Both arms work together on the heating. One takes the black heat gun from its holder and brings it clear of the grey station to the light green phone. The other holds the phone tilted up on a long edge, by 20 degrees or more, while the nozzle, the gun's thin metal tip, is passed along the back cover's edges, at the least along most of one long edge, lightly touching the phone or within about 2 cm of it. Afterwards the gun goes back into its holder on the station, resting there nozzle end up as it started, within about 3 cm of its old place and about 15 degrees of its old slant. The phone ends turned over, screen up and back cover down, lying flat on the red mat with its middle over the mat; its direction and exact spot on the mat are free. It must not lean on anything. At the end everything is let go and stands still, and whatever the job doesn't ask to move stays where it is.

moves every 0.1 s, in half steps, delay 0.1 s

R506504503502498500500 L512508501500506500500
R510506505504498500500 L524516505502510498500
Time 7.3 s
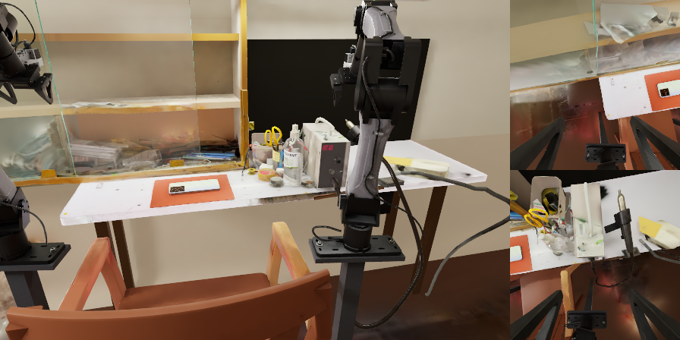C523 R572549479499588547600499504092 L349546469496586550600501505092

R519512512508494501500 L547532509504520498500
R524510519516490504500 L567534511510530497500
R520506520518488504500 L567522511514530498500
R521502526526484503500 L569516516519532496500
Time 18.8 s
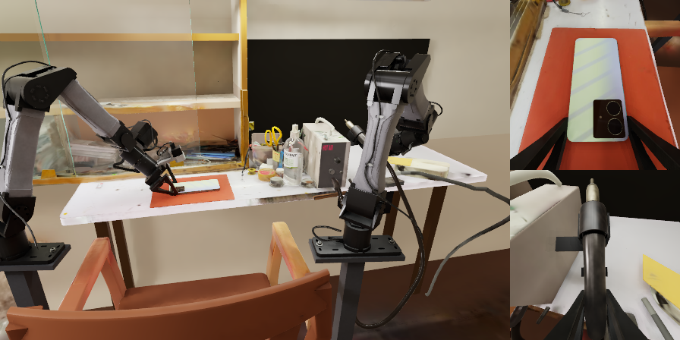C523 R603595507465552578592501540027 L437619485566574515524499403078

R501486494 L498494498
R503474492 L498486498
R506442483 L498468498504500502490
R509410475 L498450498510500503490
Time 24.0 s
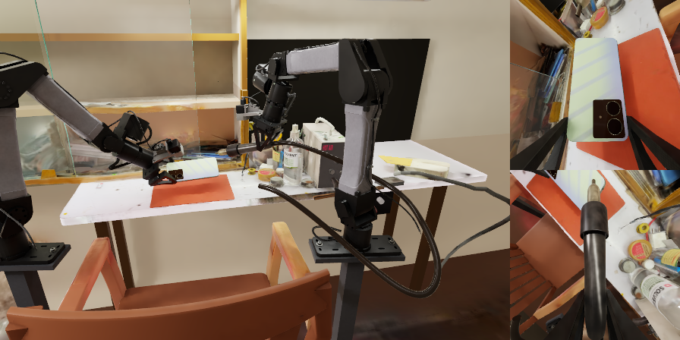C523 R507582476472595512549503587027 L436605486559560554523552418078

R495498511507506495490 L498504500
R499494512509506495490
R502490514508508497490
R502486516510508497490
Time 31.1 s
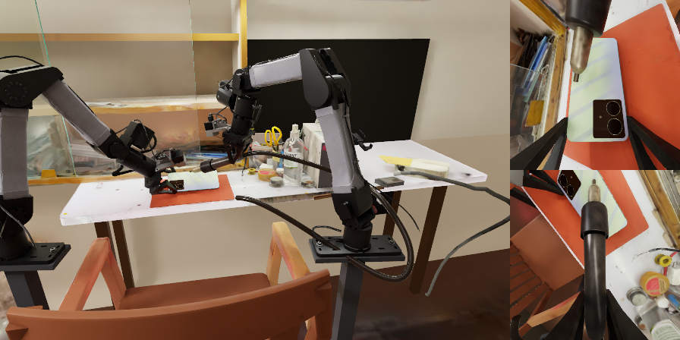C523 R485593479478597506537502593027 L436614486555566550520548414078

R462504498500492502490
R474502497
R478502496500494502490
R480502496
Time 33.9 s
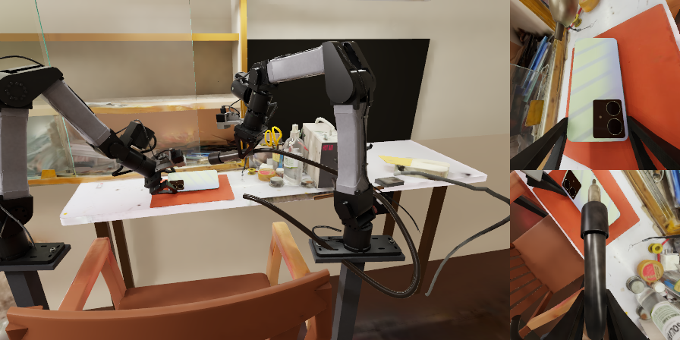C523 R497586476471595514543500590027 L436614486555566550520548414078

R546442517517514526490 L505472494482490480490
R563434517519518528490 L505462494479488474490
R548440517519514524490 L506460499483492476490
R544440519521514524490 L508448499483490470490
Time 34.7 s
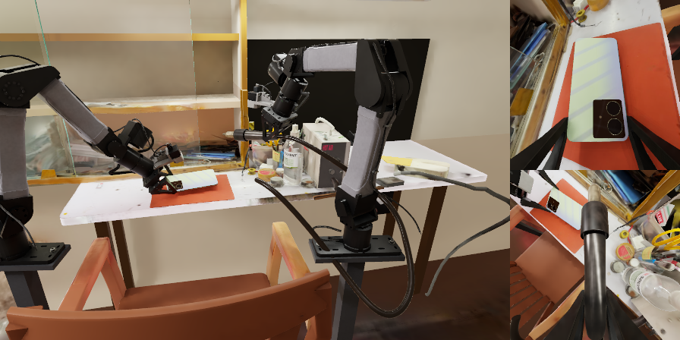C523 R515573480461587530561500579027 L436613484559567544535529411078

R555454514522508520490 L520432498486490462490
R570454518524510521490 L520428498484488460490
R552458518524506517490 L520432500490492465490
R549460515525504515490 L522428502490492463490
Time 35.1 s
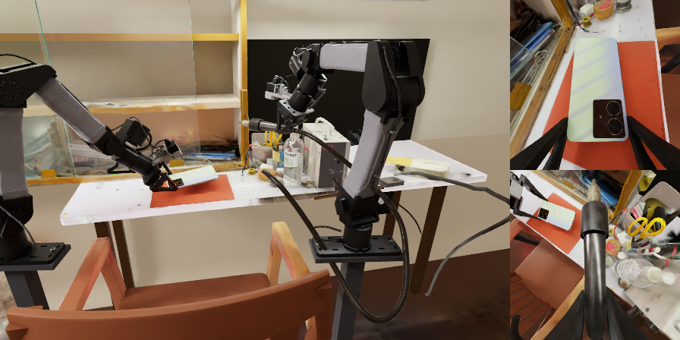C523 R526568482459583538569501573027 L436612482562566542542517411078

R555466516525502515490 L524428503488490460490
R572466518527506515490 L526424503487488456490
R555468516527502511490 L525422507494492461490
R549470511527498511490 L527418509495492457490
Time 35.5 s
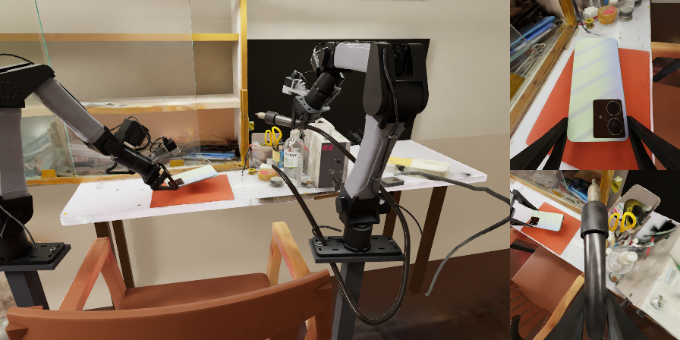C523 R537566484459580544575502567027 L437612480565565539549504413078

R553472514529498511490 L527416509495490455490
R574474518529502511490 L529414507493488453490
R553474516527500507490 L527416509499492458490
R547476515530496505490 L529412509499492458490
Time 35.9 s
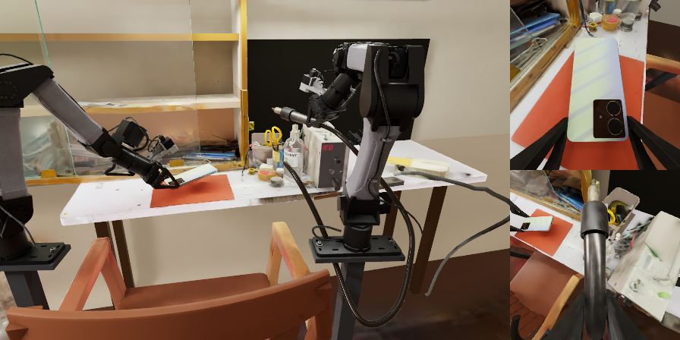C523 R548565486459576550579503561027 L437611479568562539555491417078

R553478514530496505490 L531410509499492456490
R573480516532500505490 L531410507495490451490
R553478516530498501490 L531412509501494458490
R547482515530494501490 L531412507499494458490
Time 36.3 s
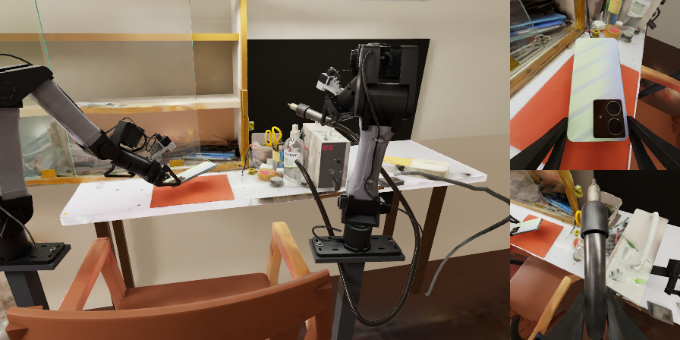C523 R559565487460572557583501556027 L438609478572558539559479422078

R552486518530494503490 L531410507499494456490
R574490520530500503490 L532410503497492453490
R556494520524498501490 L530412503501496458490
R550496520524496501490 L532410505501494458490
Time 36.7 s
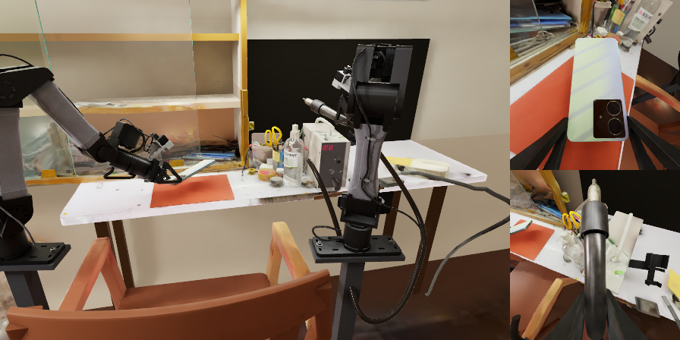C523 R570564489462568563585499552027 L439608478574554540562467429078

R558494520524496503490 L532406505501494456490
R576492522528500503490 L534406504497492451490
R558488520524498501490 L532410501503496458490
R554482522528498499490 L534408500501496456490
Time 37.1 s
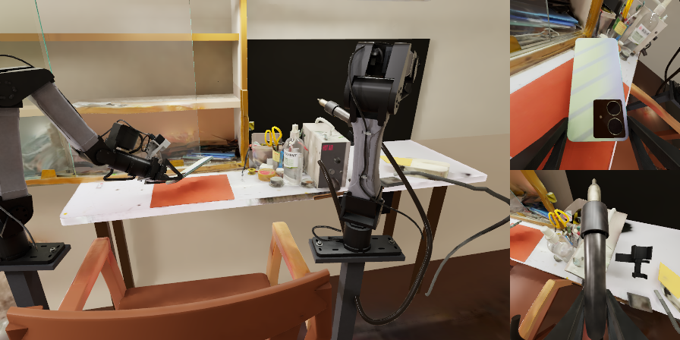C523 R581567490463565566588501548027 L440607478577549542563455436078

R560476525530498497490 L534408500501496456490
R579476529532500498490 L534408498497494453490
R589488534532504498490 L534408498495492451490
R582496537533502496490 L534406498495490449490
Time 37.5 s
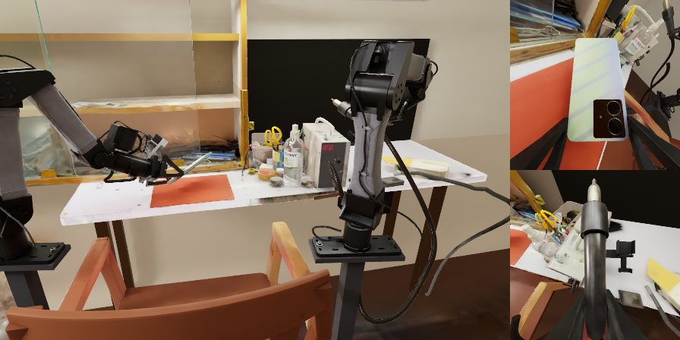C523 R591569492465561571590502543027 L441605476579543543561443444078

R570498538533500496490 L532408499497490451490
R558514543531500495490 L530410503495488449490
R547528545529500493490 L528410505493484449490
R534532540527498495490 L523414509495484453490
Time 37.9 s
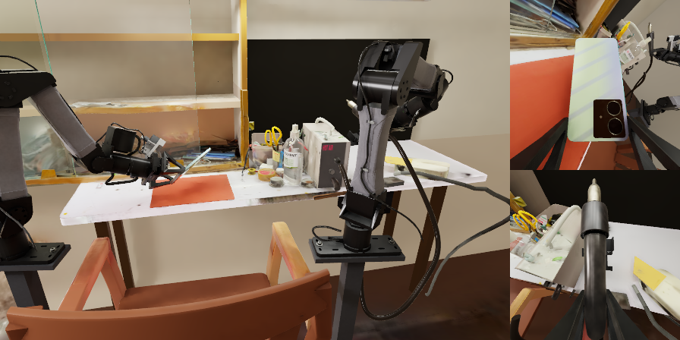C523 R601574498468556576592498540027 L444601474583535544554429454078

R520548538522498498490 L523418507493484451490
R512550540520498498490 L521420506493482451490
R504544535518498498490 L521424506495484455490
R499530530516498498490 L522426504491482453490
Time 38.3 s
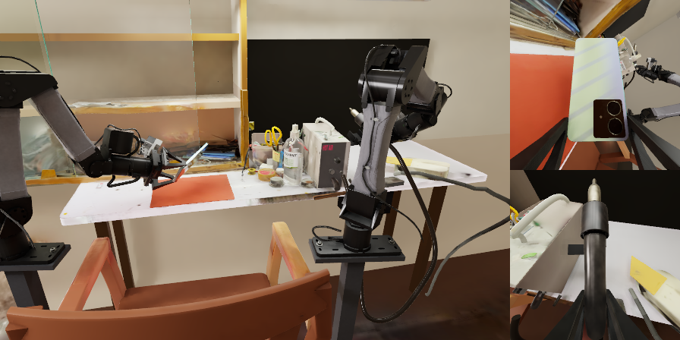C523 R605585502469555578592498538027 L446599472584528547547418466078

R493520527517498496490 L521422506488480448490
R494508519515498496490 L522422504484478444490
R497504512512498497490 L520420502482476442490
R501500506510498497490 L518416502482474440490
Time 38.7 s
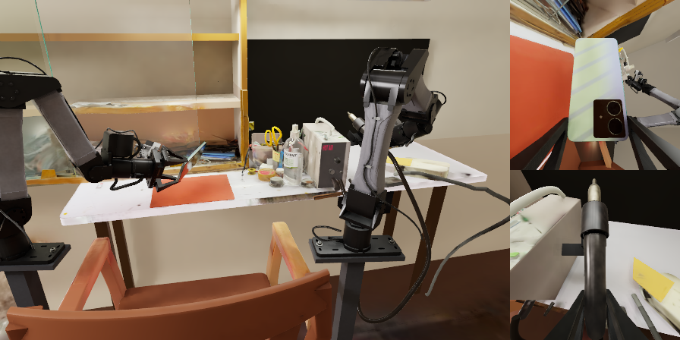C523 R604587505469552579592496538027 L448597471583522552536409482078

R500498504510498497490 L516416504484476442490
R498500502508498499490 L513420507490478449490
R498500502508498499490 L509422509491480453490
R496498500508498499490 L509426507493480453490
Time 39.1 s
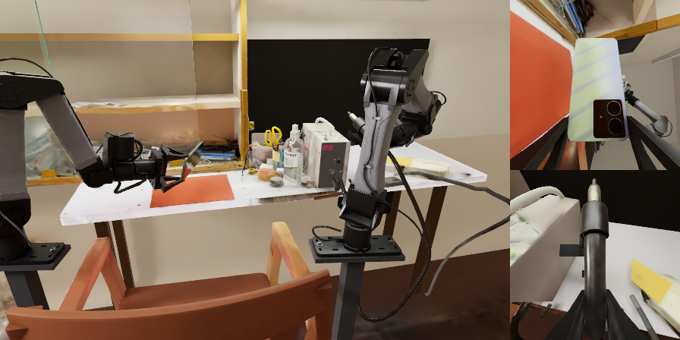C523 R604588505470552580592495538027 L450593470580516558522403496078

R498494502508498499490 L510428505493482455490
R498492502506498501490 L508430503495484457490
R500488502 L506432505496486461490
R498492500 L503436506501488468490
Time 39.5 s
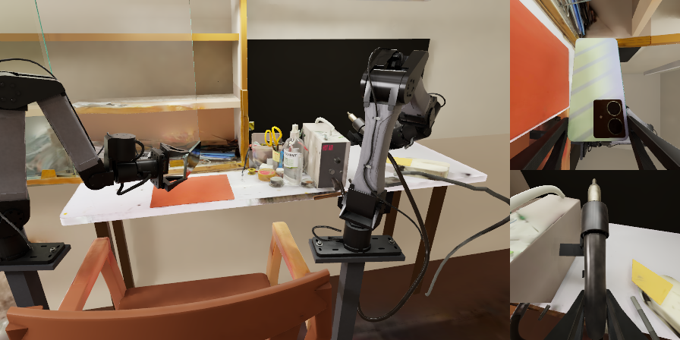C523 R604588506469550581592494539027 L452591469577512562511401505078

R500494498 L503438506507492473490
R500496498 L503438506509494475490
R500496498 L505440507511496477490
L506442505510498479490
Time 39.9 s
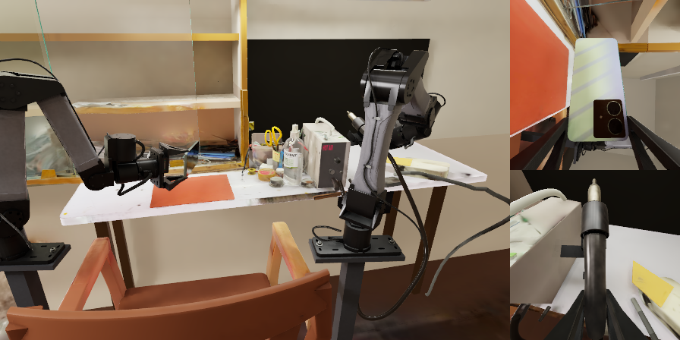C523 R604588506469549581592494539027 L451591469576511564508401508078

L506442505512498479490
L506446503512498481490
L506452503510498483490
L506462503507500489490
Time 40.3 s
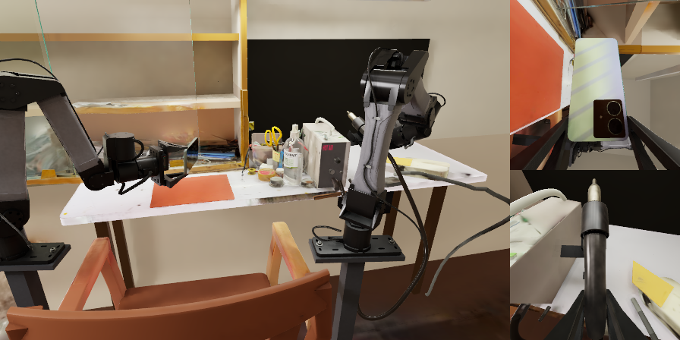C523 R604588506469549581592494539027 L452587469576505565503400505078

L504474502505500492490
L504480504
L504482504
L504486502
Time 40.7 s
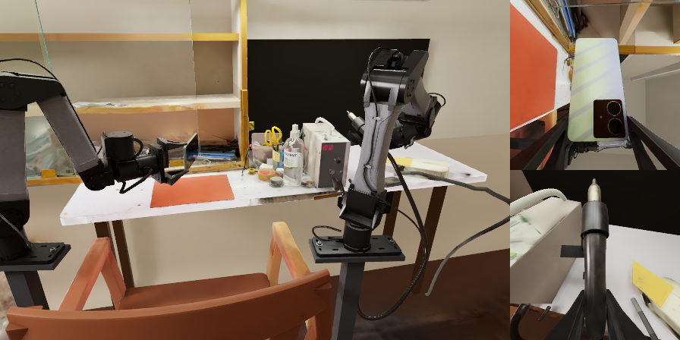C523 R604588506469549581592494539027 L452585470576503565500400503078

L502490502
L500494500
L500494500
L500494500
L500494500
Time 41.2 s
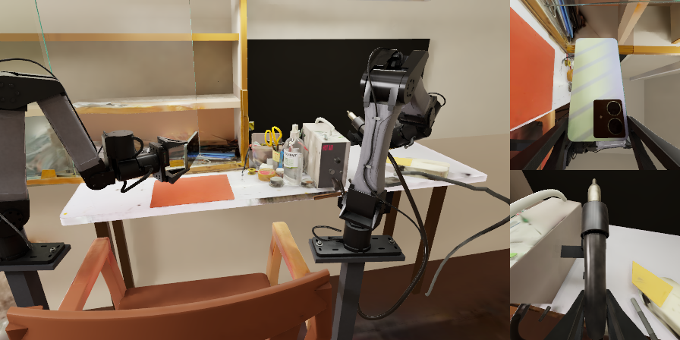C523 R603587506469549581592494539027 L452584470576502565500400503078

hold
hold
L500506500
L500506500
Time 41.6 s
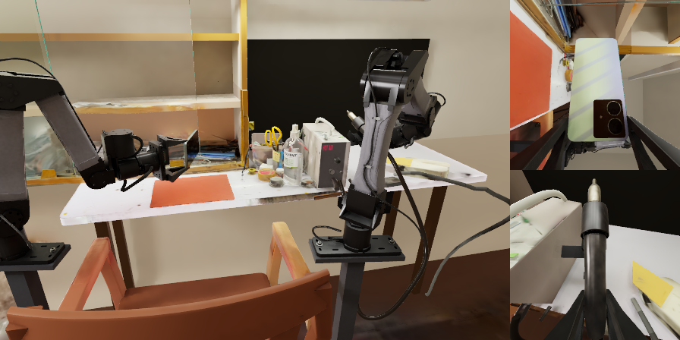C523 R603587506469549581592494539027 L452583470576501565499400502078

L500506500
L500506500
R500506504 L500506500
R499512508498498502490 L500506500
R499520510496498504490 L500506500
R499528512494496503490 L500506500
R499528512494496503490 L500506500
R496534514493496505490 L500506500
R496536514493496505490 L500506500
R496538516493496505490 L500506500
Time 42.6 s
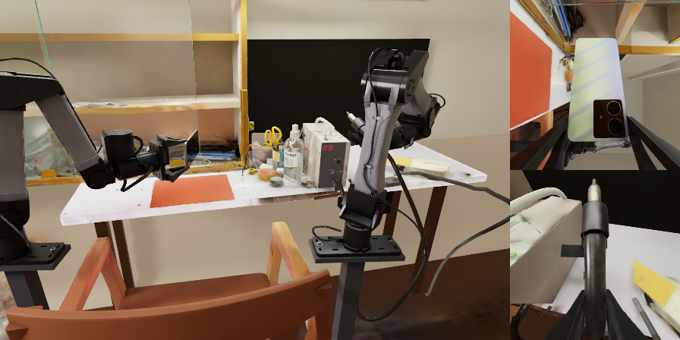C523 R603589506468550580592496540027 L452583470576501565499400502078

R496536514493496505490 L500504500
R498534514493496505490 L500504500
R499530510494498503490 L500506500
R501528508496498504490 L500504500
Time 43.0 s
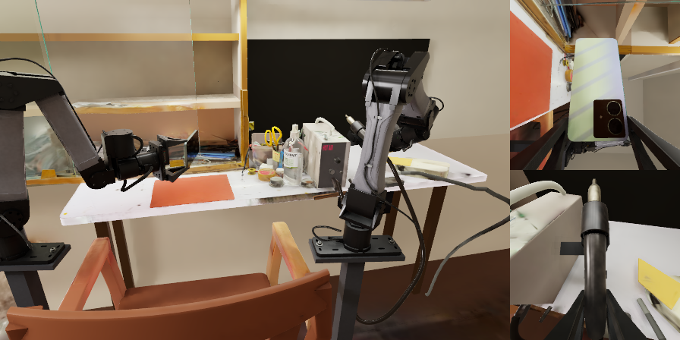C523 R603591506466551579592498540027 L452583470576501565499400502078

R499526506496498504490
R499526506496498504490
R499526506496498504490
R499526506496498504490
R499526506496498504490
R499522506
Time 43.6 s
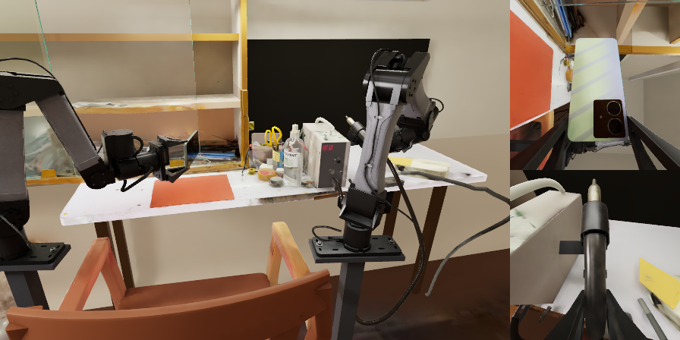C523 R603593506466552578592500540027 L452584470576501565499400503078

R499510506
R499500506
R499496506
R502498504
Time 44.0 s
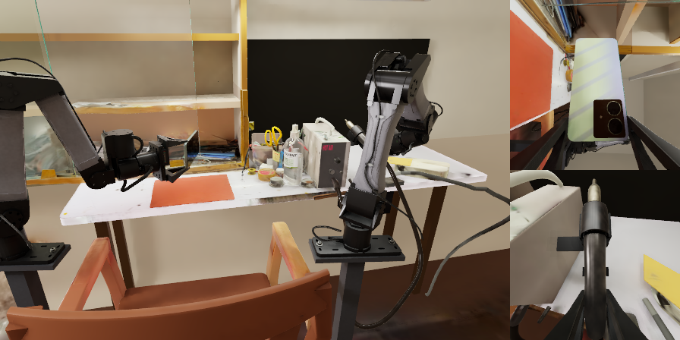C523 R602595507465552578591502541027 L452584470576501565499400503078

R502498504
R502498502
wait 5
R502498500500500498526
R502498500500500498526
R502500500500500498522
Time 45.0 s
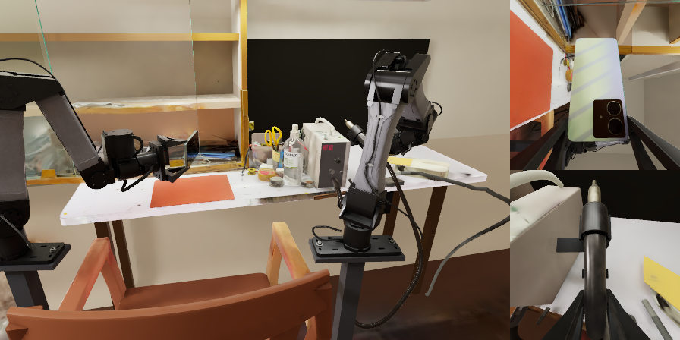C523 R603594508465551578591500541051 L452584470576501565499400503078

R498506496
R497508494
R497508494
R500496484496500502540
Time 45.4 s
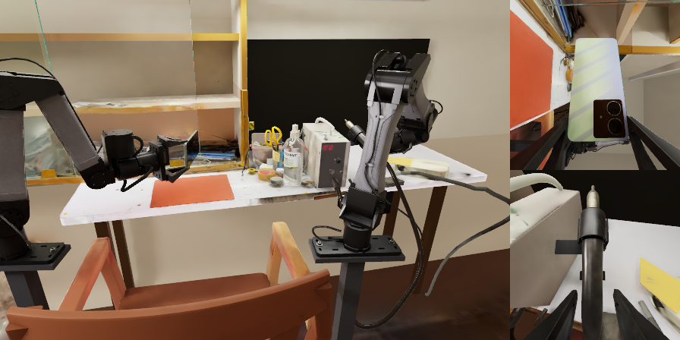C523 R603593508465551579591499541051 L452584470576501565499400503078

R503484474496500504540
R502452448493500509521
R498420427493500513500
R476394407492502521500
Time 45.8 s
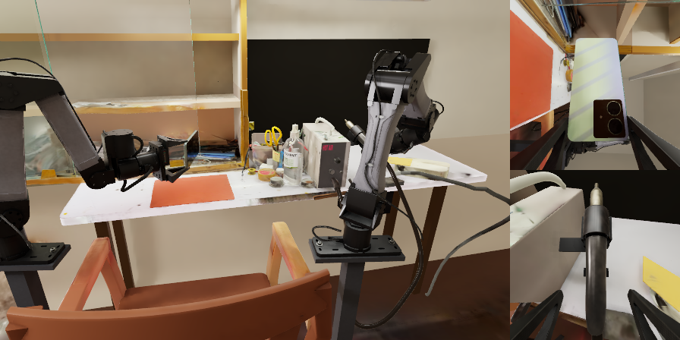C523 R604591504464552577591502542092 L452584470576501565499400503078

R447386398487500529500
R418412405482498538500
R409440416477498544500
R406460423475498546500
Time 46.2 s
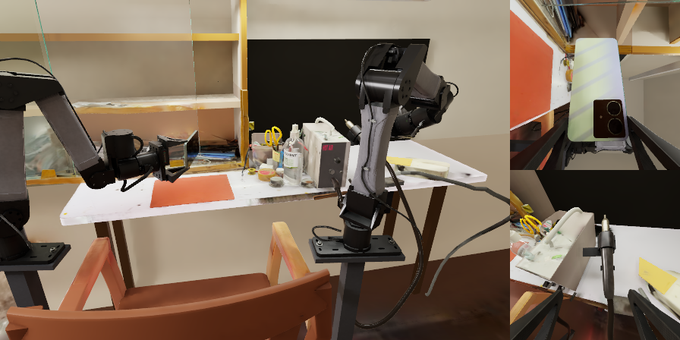C523 R597574493459550576590511542092 L452584470576501565499400503078

R430474444480500536500
R425476450480502536500
R417478453480502538500
R401480451477502544500
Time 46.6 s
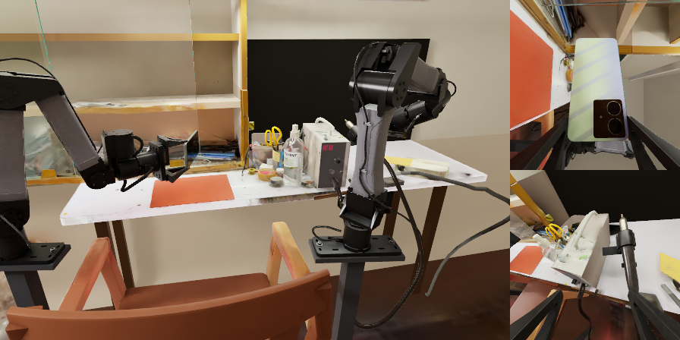C523 R589570488453550573588523542092 L452584470576501565499400503078

R389490452474502550500
R386496455472504551500
R392500458472506549500
R397498463472506549500
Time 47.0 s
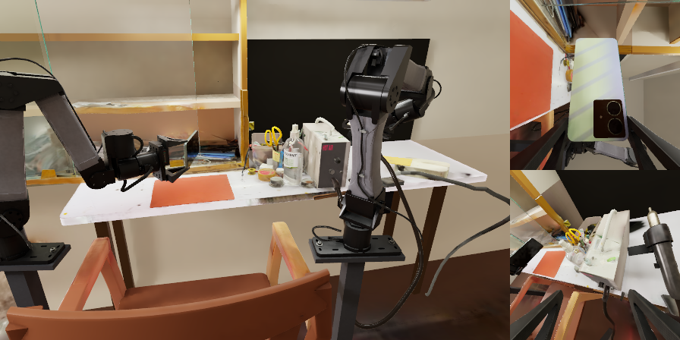C523 R572569482442546567581542541092 L452584470576501565499400503078

R403498469473506547500
R420498477478506540500
R422500481478508538500
R422500481480508538500
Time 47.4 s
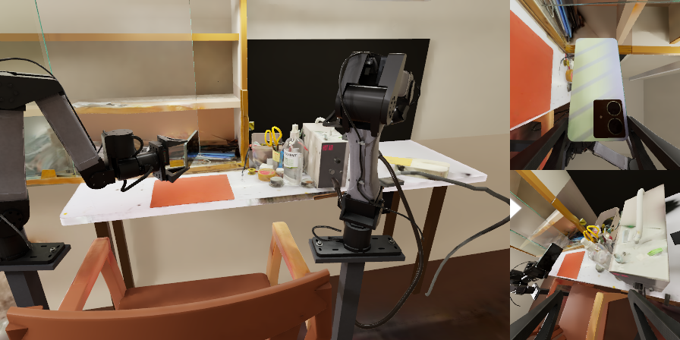C523 R558568479434542563572559536092 L452584470576501565499400503078

R441500488482508532500
R443498490482510532500
R438500493482510532500
R421504489482508534500
